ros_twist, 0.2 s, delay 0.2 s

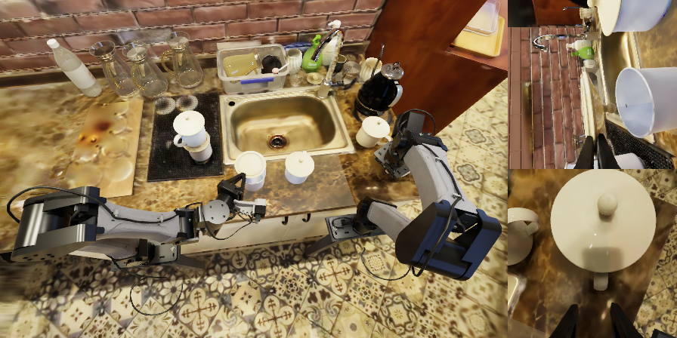R 166 -480 103, 18 -42 -89, -92 -39 1, 33. L 163 19 150, 80 -56 -20, -16 11 -98, 5. Camera -119 16 761, 45 -5 -89, -13 -99 -1

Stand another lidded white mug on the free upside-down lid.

right_twist: {linear: {x: -0.001, y: -0.056, z: -0.068}, angular: {x: -0.02, y: 0.00, z: -0.08}}
right_gripper: {position: 0.034}
left_twist: {linear: {x: -0.005, y: 0.001, z: -0.095}, angular: {x: 0.13, y: 0.01, z: -0.03}}
left_gripper: {position: 0.000}
